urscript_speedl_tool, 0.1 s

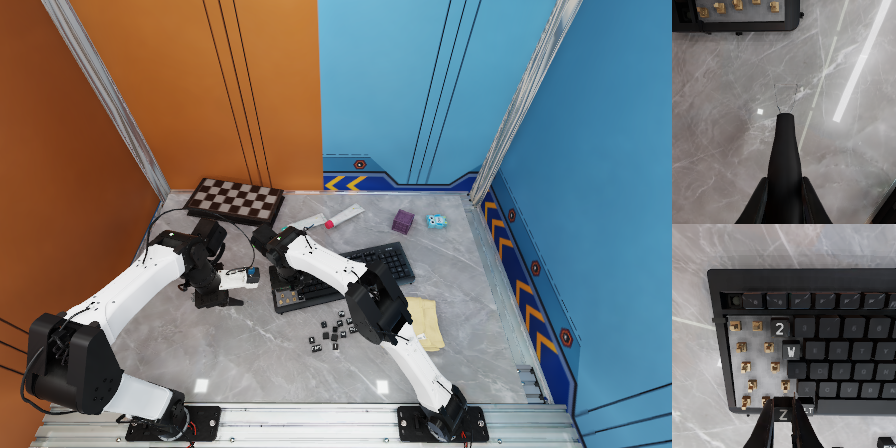R -123 825 455, -5 99 16, 97 1 25, 14. L -281 759 378, 9 99 4, 23 1 -97, 23. Camera 885, 0 77 64, 100 0 0

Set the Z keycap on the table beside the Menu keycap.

speedl(in_tool([-0.005, -0.004, 0.009, -0.04, -0.02, -0.01]), a=5) # right
rq_move(226) # right
speedl(in_tool([0.000, 0.000, 0.000, 0.00, 0.00, 0.00]), a=5) # left
rq_move(255) # left
